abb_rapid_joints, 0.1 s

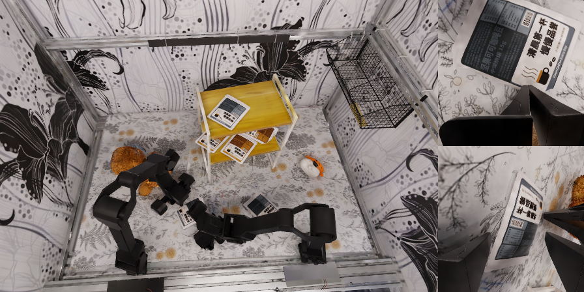R joints 77 103 44 11 19 -71, 145 83 31, 45 55 -70, 44 55 71, 55. L joints -21 105 58 -56 22 114, 210 160 16, -33 -28 -90, -74 67 6, 0. Camera -117 23 971, 52 -3 -85, -6 -100 0
T_ROB_R: MoveAbsJ [77.4,102.9,44.3,10.6,18.9,-70.6], vmax, fine, tool0;
T_ROB_R: g_MoveTo 55.2;
T_ROB_L: MoveAbsJ [-20.5,104.7,58.2,-56.4,22.2,113.7], vmax, fine, tool0;
T_ROB_L: g_MoveTo 0.0;

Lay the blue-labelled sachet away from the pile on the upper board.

T_ROB_R: MoveAbsJ [79.1,104.8,47.8,7.6,20.1,-68.6], vmax, fine, tool0;
T_ROB_R: g_MoveTo 56.2;
T_ROB_L: MoveAbsJ [-20.7,104.7,58.2,-56.4,22.3,113.8], vmax, fine, tool0;
